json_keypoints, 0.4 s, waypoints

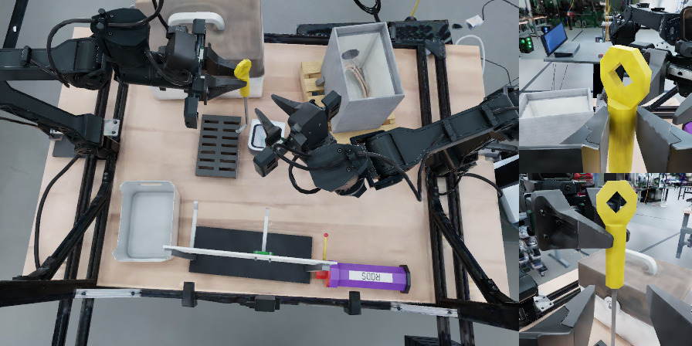R -30 13 370, 70 70 -13, 71 -71 -1, 35. L 12 63 391, 1 -99 -14, -100 -1 0, 18. Camera -307 12 942, 27 2 -96, 5 -100 0
{"right": {"points": [-114.2, -71.6, 385.7, -49.3, 31.9, 370.6, -10.6, -6.9, 370.2]}, "left": {"points": [10.3, 181.4, 407.3, -7.3, 62.3, 391.1, 30.7, 62.8, 390.9]}}

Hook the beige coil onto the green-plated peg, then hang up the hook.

{"right": {"points": [-71.8, -30.4, 376.7, -8.8, 74.2, 360.9, 31.1, 35.2, 360.2]}, "left": {"points": [10.3, 181.3, 407.1, 1.6, 62.3, 390.9, 21.6, 62.6, 390.9]}}
